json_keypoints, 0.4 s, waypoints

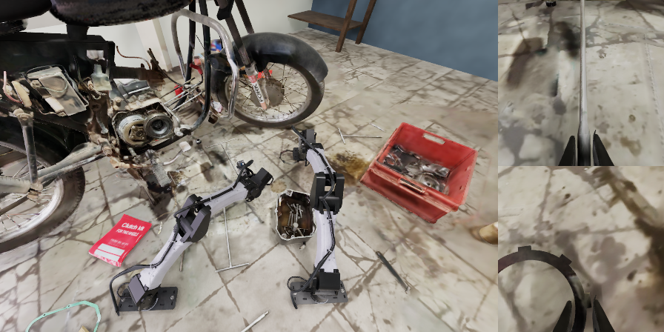R 632 -354 81, 61 -4 -79, -6 -100 0, 17. L 488 -30 77, 78 33 -53, 39 -92 1, 14. Camera -117 -55 872, 65 -2 -76, -3 -100 0
{"right": {"points": [559.1, -349.3, 175.5, 633.5, -335.9, 80.5, 631.1, -372.4, 80.6]}, "left": {"points": [394.0, -69.2, 140.3, 494.5, -45.2, 77.0, 481.4, -14.3, 76.8]}}

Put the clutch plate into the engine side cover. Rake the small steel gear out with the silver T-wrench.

{"right": {"points": [518.8, -353.4, 203.9, 584.7, -332.8, 105.2, 588.8, -352.3, 105.8]}, "left": {"points": [424.6, -24.0, 135.2, 522.2, 6.4, 71.6, 514.4, 24.8, 71.6]}}
